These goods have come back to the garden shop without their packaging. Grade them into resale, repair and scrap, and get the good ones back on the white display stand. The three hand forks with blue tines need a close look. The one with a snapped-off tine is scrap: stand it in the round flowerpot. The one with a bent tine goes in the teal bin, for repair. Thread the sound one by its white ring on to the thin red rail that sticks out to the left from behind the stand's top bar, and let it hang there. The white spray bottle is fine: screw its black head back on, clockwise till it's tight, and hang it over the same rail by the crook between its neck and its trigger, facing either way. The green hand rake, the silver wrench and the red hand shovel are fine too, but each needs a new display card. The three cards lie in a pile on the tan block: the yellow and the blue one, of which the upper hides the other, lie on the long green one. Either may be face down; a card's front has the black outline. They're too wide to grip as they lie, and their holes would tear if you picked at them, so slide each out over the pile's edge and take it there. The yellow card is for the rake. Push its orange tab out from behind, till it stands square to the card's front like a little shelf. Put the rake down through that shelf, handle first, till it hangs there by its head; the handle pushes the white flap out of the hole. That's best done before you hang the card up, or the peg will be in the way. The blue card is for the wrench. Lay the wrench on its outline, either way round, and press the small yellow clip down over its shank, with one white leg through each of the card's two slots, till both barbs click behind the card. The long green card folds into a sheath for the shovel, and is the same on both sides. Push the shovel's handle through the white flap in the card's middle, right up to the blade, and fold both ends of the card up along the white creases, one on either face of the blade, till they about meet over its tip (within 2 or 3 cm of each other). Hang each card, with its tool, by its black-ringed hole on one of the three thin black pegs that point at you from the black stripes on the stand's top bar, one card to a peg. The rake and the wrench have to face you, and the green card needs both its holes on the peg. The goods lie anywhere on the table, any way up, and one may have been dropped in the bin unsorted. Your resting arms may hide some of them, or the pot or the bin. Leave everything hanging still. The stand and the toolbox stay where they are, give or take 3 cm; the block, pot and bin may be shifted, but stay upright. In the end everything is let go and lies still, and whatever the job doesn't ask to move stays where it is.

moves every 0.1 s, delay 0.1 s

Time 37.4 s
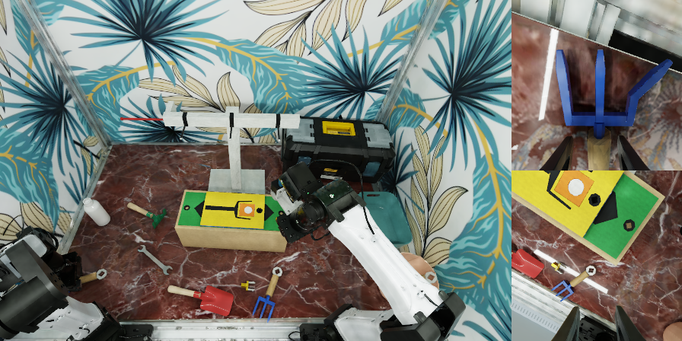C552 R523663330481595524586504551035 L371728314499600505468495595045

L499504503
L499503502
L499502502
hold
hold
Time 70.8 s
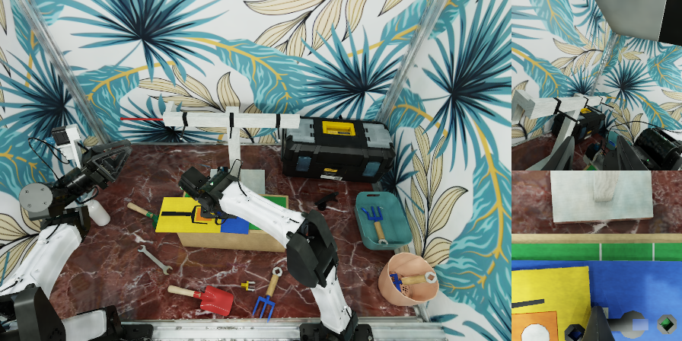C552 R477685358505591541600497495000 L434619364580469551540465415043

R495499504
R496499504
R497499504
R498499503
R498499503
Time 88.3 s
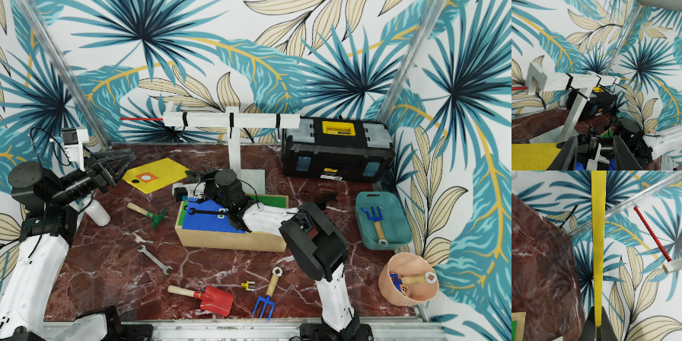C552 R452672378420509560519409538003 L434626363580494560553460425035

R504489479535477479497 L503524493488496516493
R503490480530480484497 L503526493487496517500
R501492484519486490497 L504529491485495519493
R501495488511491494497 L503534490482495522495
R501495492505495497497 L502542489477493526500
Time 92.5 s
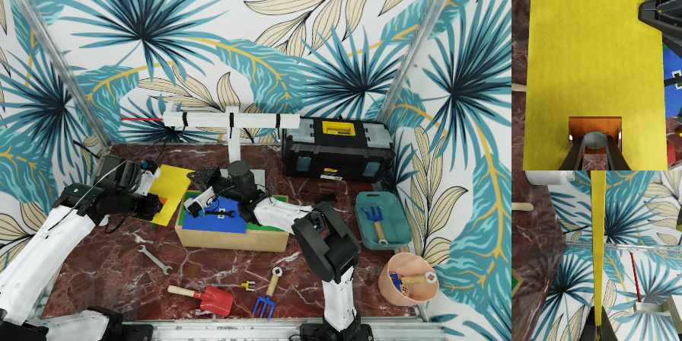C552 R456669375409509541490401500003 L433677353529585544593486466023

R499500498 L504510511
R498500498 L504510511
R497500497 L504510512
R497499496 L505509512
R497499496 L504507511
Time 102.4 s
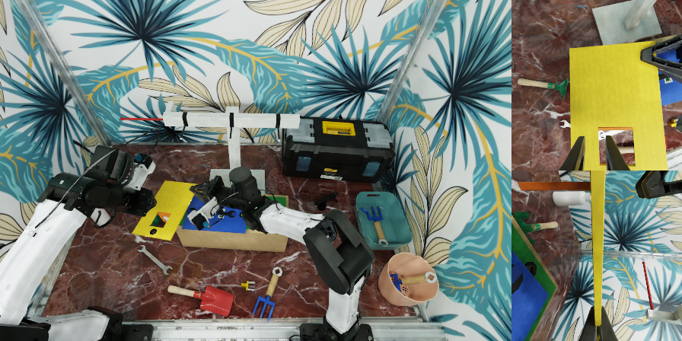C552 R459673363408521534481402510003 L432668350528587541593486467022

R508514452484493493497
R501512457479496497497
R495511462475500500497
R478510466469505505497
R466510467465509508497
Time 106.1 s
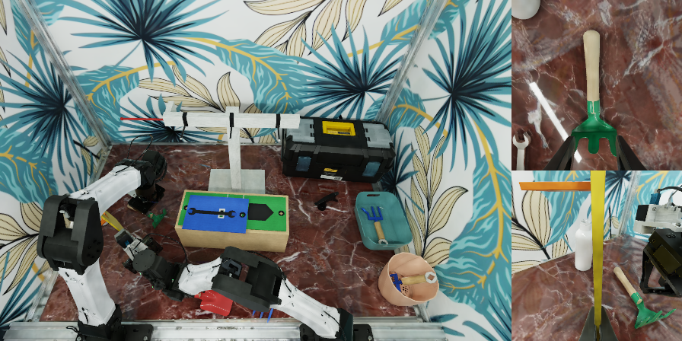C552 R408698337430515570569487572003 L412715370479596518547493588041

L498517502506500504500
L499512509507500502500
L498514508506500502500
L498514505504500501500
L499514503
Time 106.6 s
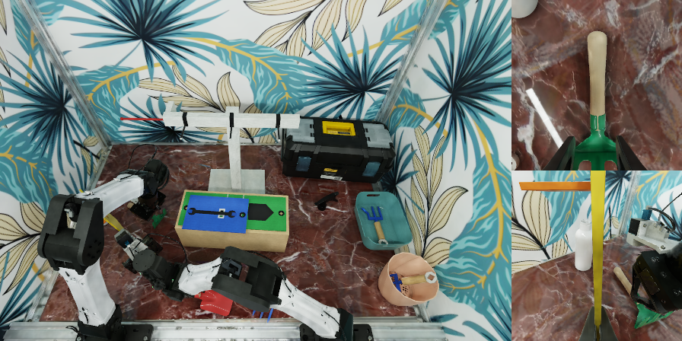C552 R408698337430515570569487572003 L410722370474594522546492588041

L499513503
L498511502
L497512501
L496512500
L496512500
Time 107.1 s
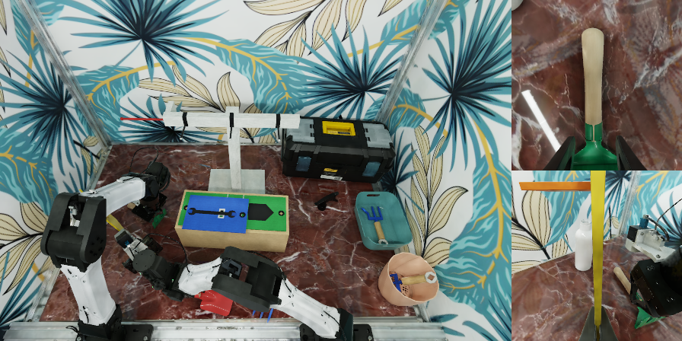C552 R408698337430515570569487572003 L410725372474594524546490588041

L497509499
L498507499
L499505498
L498505498
L498505497
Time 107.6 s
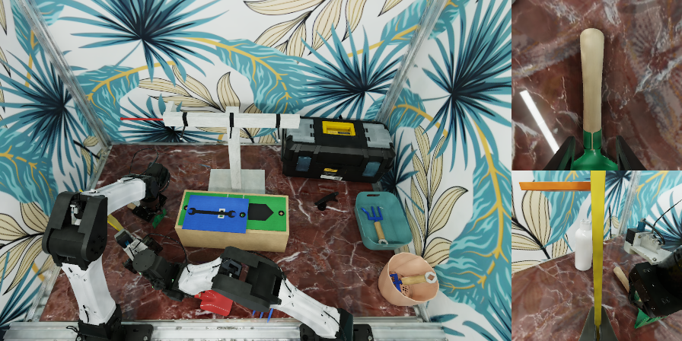C552 R408698337430515570569487572003 L409727372474594524546490588041

L498505497
L499504498
hold
hold
hold
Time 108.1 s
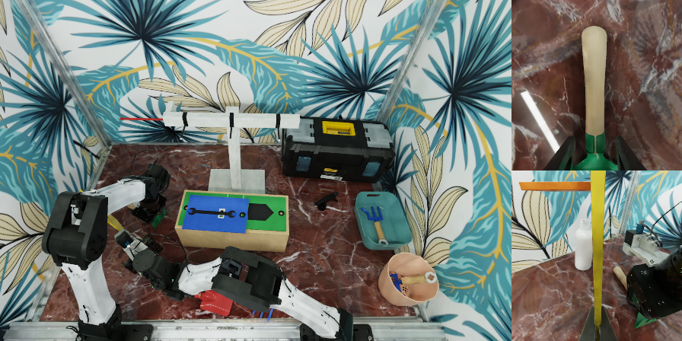C552 R408698337430515570569487572003 L409728372474594524547490588041

hold
L500500499500500500460
L500500499500500500460
L500500499500500500480
L500500499500500500483
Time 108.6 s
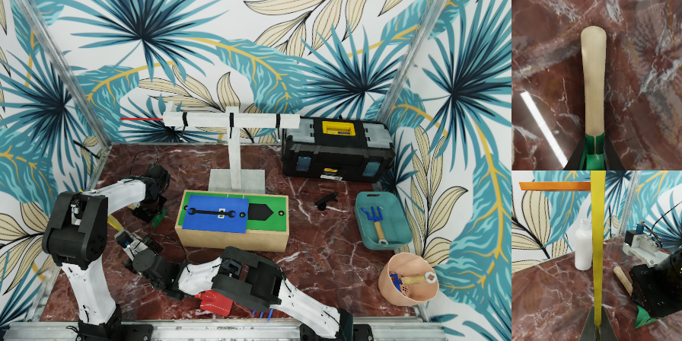C552 R408698337430515570569487572003 L409728372474594524547490588017

L500500499500500500483
L500500499500500500483
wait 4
L500487500
L500474500
L501458502502498496490
L503443506505497492490
L508425512512493483490
L512417513516490475490
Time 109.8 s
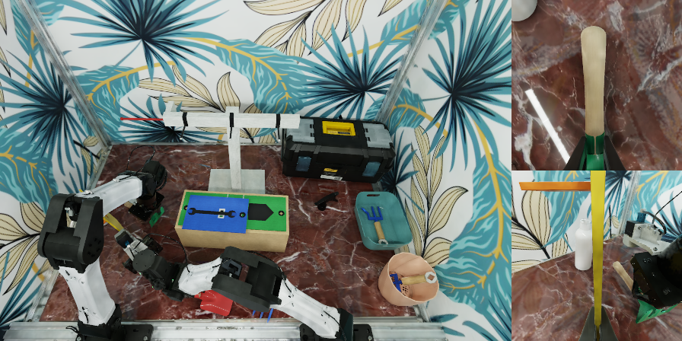C552 R408698337430515570569487572003 L408720371476594523545490589017

L516412510517489468490
L520410506518489464490
L523408503518491462490
L526407499518492461490
L525404496518494460490
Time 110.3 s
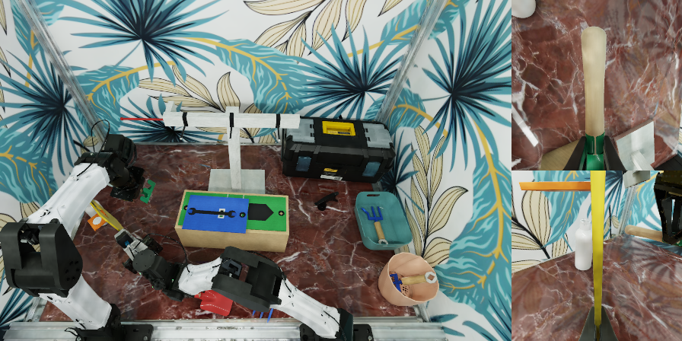C552 R408698337430515570569487572003 L412690376503591542523459588017

L525403493518495460490
L523402490518496462490
L522402487518498463490
L520410487517500467490
L518418486516501470490
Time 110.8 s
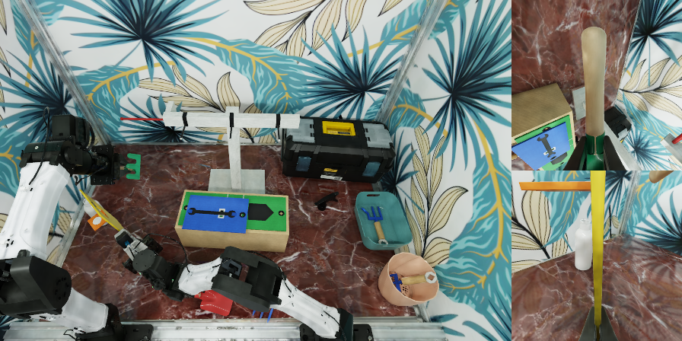C552 R408698337430515570569487572003 L416658376530574560493439579017

L518435488513503476490
L517446489511504481490
L516459491509504487490
L513466493508504491490
L512471494507503494490
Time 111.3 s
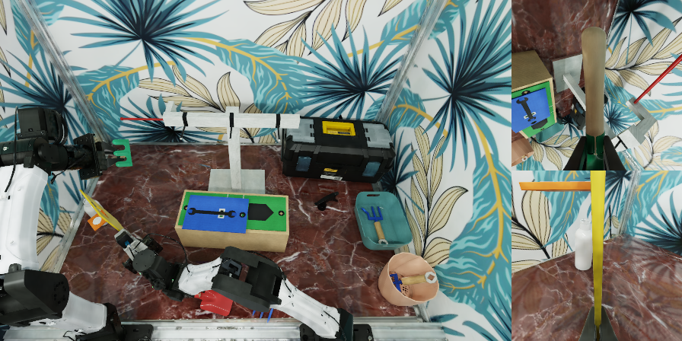C552 R408698337430515570569487572003 L418644374543561566478436574017

L510471495508503495490
L509472496508503496490
L509472496508503496490
L508475496508503497490
L506483497505502498490
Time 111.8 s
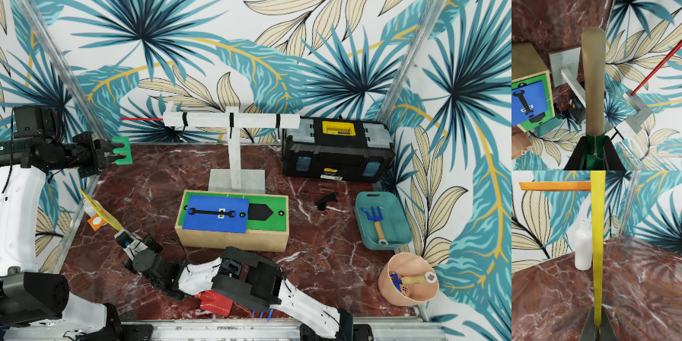C552 R408698337430515570569487572003 L420640373546558567477434572017

L503492499503501499490
L500499502
L499503503
L499503503
L499503503
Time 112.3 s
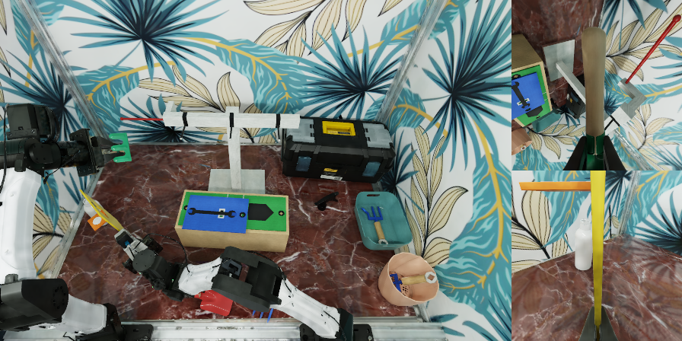C552 R408698337430515570569487572003 L421635372548554569477432570017

L499503502
L499504502
L499504501
L499504501
L499504501
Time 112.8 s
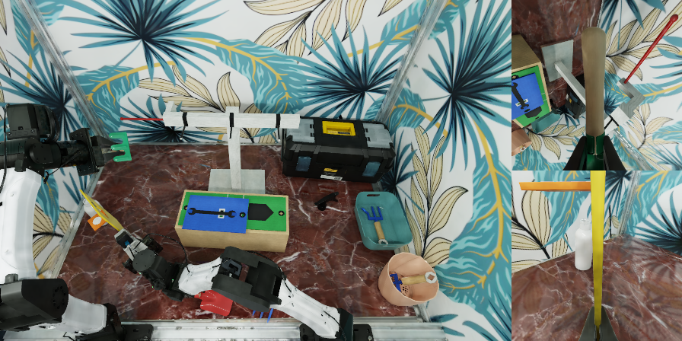C552 R408698337430515570569487572003 L421635372548554569477431569017

L499503501
R505502506496506507497 L499503501
R509503512492511513497 L499502501
R514506519488518522497 L499502501
R518505524485524529497 L499502501
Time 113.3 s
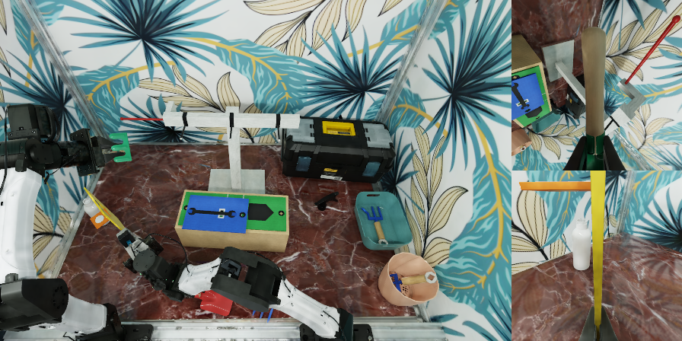C552 R409699338432514572572493569003 L421636372548554569477432569017

R518502523486523528497 L499502501
R517498520488520526497 L499502501
R513494513493514519497 L500504496493498493490
R509494509496509513497 L501505491487497485490
R506496505498506508497 L499506485480493476490
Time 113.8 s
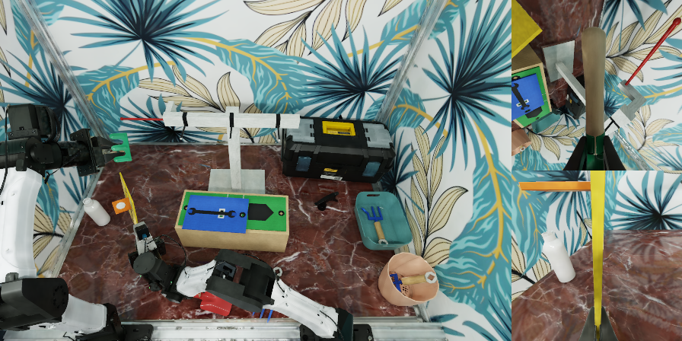C552 R412701344446510584583519552003 L421637372548555568475434571017

R505498504498504505497 L500502479477490470490
R504499503499503504497 L503499477477491468490
R503500503499502503497 L506499477479492468490
R503500502500502502497 L514504481479498469490
R502501502 L520509484479503469490
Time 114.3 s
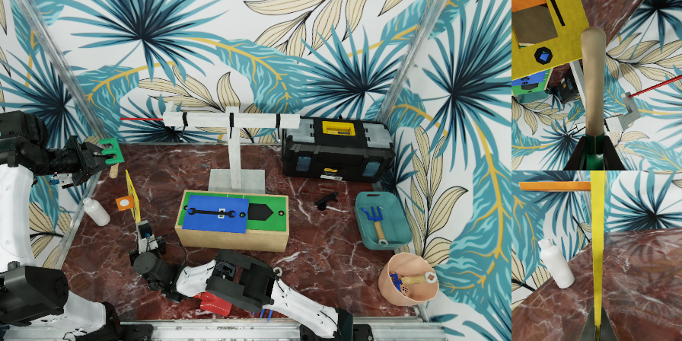C552 R413700344448508585584524549003 L418639368556555562450463578017

R502501501 L520514487483506474490
L515517488487505479490
L509515488492503486490
L505512490496502490490
L505504492499502493490
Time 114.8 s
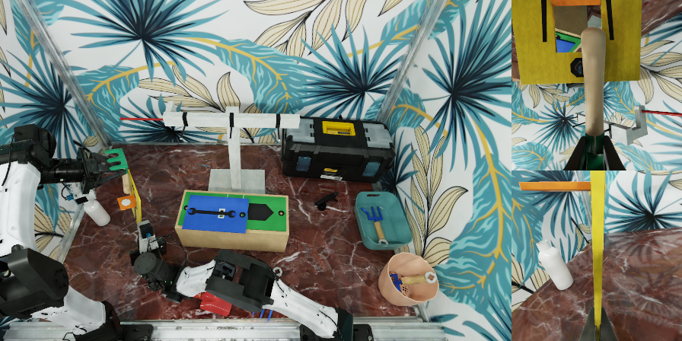C552 R413700345449508586584525548003 L421647365569552550446490584017

L505497494501502495490
L506491494502502496490
L506490494502502496490
L506491493501501495490
L506491493501501495490
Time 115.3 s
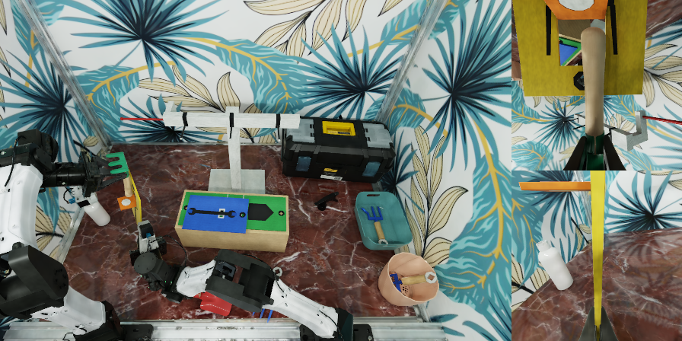C552 R413700345449508586584525548003 L421649365570551550447491584017

L505492494500501496490
L504493494
L503495495
L502496497
L501497498
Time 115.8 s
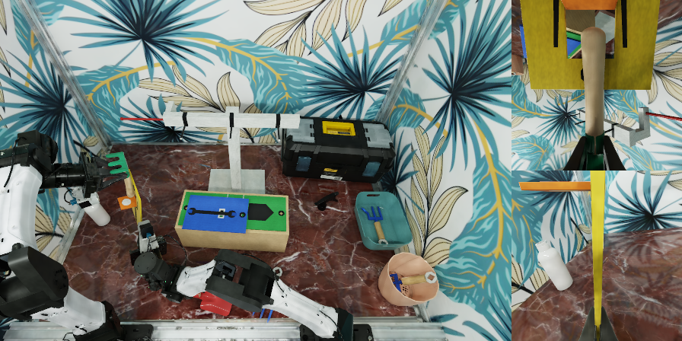C552 R414700345449507586584525548003 L422648364573548549447493585017

L500498500
hold
hold
hold
hold
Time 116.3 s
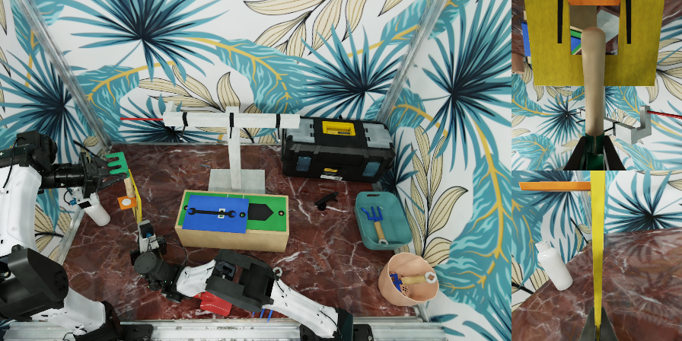C552 R414700345449508586584525547003 L423647363573548549447493585017

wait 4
L498504500499500503490
L497507498498499505490
L497509498498499506490
L496511497497499507490
L497512495496499508490
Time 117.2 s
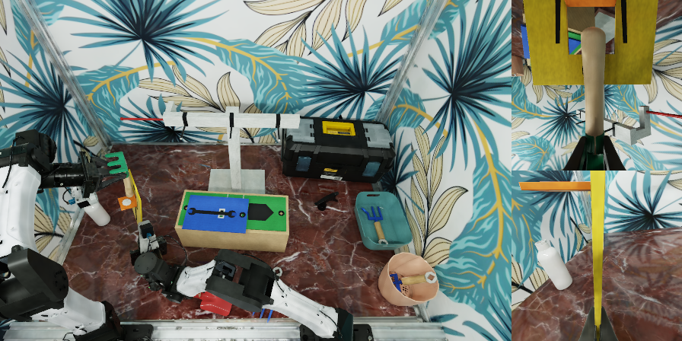C552 R414700345449508586584525547003 L422647363571549549447492585017

L498510495497499507490
L499508495497499505490
L500506496498500504490
L501506497498500503490
L501506497498500502490
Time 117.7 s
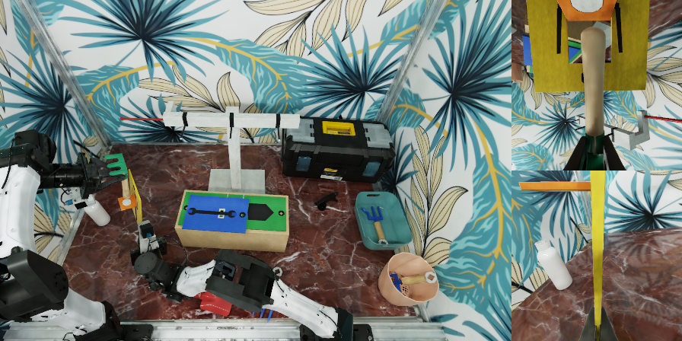C552 R414700345449508586584525547003 L421649363569553550447490584017

L501506497498500502490
L501505497
L501504498
L501503499
L500502499
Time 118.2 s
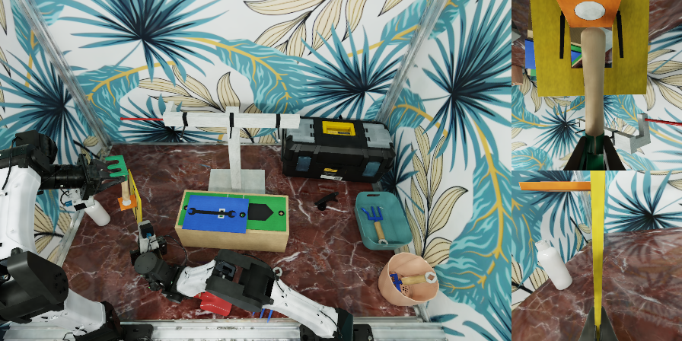C552 R414700345449508586584525548003 L421650362567555549447490584017

hold
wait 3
L501501500500501498490
L502503501500502497490
L503503501500502497490
L503502501500502497490
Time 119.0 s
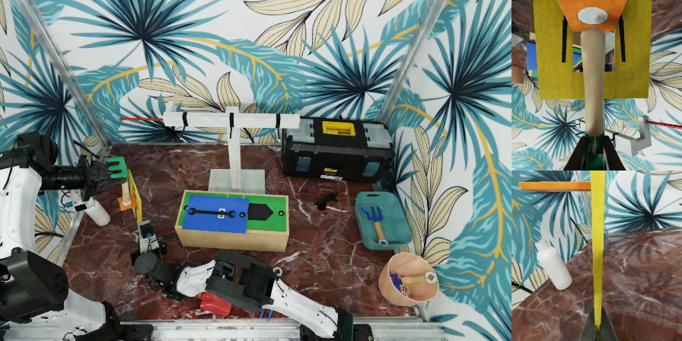C552 R414700345449508586584525548003 L421651362567556548447491584017

L502500501501501497490
L502499502501501497490
L502499502501501497490
L502497502501501497490
L501498502
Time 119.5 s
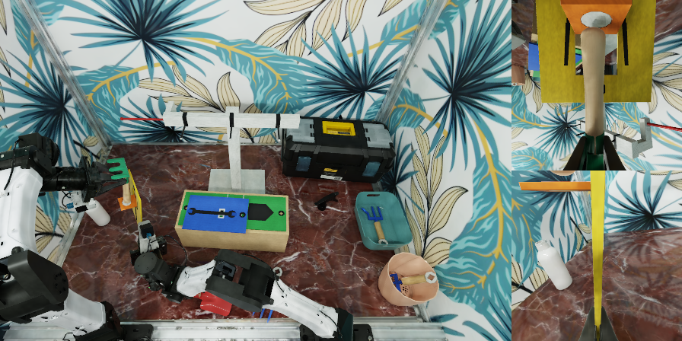C552 R414700345449508586584525548003 L421652362568555548447492585017

L501499502
L500500502
L500501502
L499501502
L499501502
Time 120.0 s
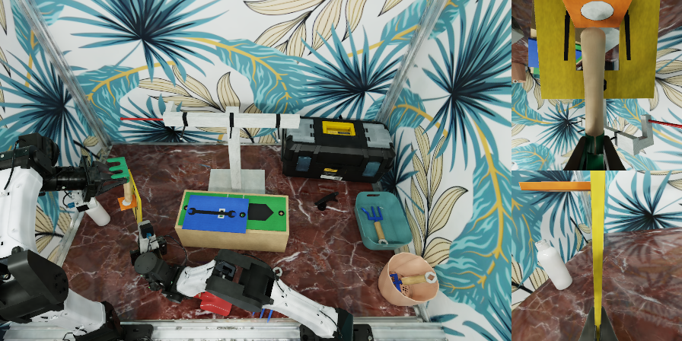C552 R414700345449508586584525548003 L422651362570553548448492585017

L499501502
hold
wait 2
L498504500
L496508500
L496512499
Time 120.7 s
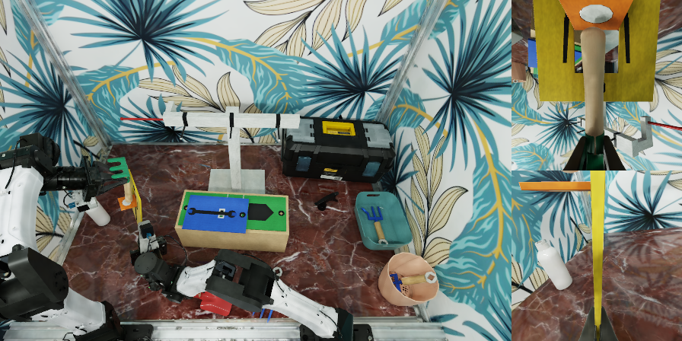C552 R414700345449508586584525548003 L422651362570554547448493585017

L496516498
L495516498
L494515498
R499495501 L493520497
R498493501500500504497 L492526496
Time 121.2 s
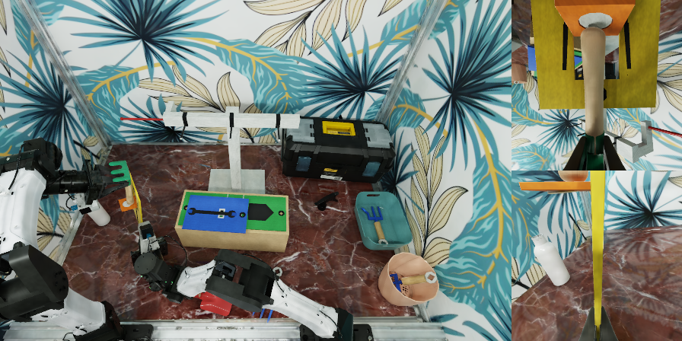C552 R414702345450510586585522547003 L421655362571552547449493585017

R498491501501500505497 L491531495
R497486501501500507497 L490535494499499503490
R497482501502500508497 L489537493498499504490
R496478501502500509497 L489538493496498505490
R496475500502500510497 L490537493494498506490
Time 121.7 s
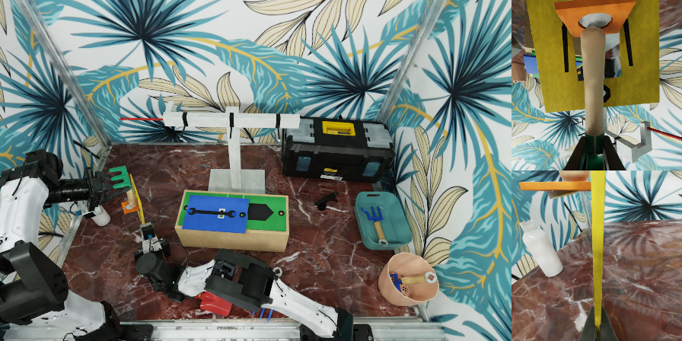C552 R415707346450515586586518547003 L420660362574546550449490585017

R495472500503500510497 L490538493493498507490
R495471499503500510497 L489539493492498507490
R495471499503500510497 L488541493490498508490
R495471498503500510497 L488543493489498508490
R495472498503499510497 L488546493488498509490
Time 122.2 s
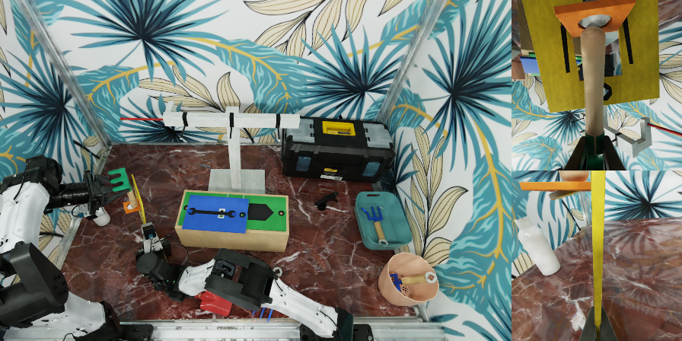C552 R415708346451516586587519546003 L419661362575541552449487585017

R495472498503500509497 L487549492488498509490
R495472498503500509497 L487549492486498509490
R495473498503500509497 L488548491485497509490
R495473498503500509497 L489547491484497509490
R495473499503500509497 L490546490483497509490
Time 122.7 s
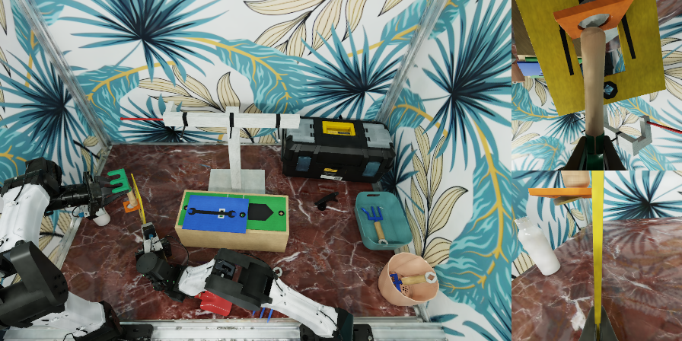C552 R415708346451516586587519546003 L419662362575539553449483584017

R495473499503500509497 L491545490483497509490
R495473500503500509497 L491544489483497509490
R496474500503499509497 L491544489482497509490
R496475500503499509497 L491544489482497508490
R496476500503499509497 L491544488482497508490
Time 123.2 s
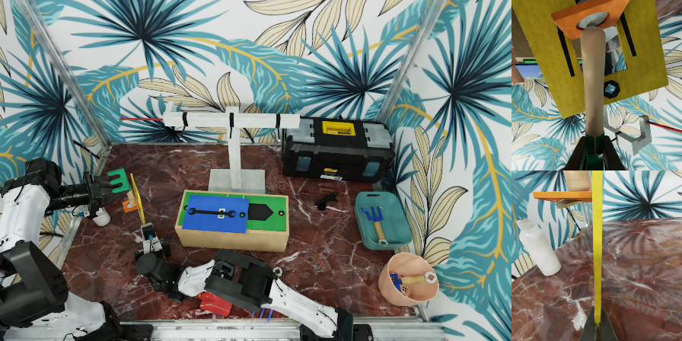C552 R415708346451515586587519546003 L418663363575539554449482584017

R496476500503499509497 L492544488481497508490
R497477501503500509497 L492544488481497508490
R498478501502500509497 L492545488481497508490
R498478501502500509497 L492545488481497508490
R498479501502500509497 L493545487480497507490
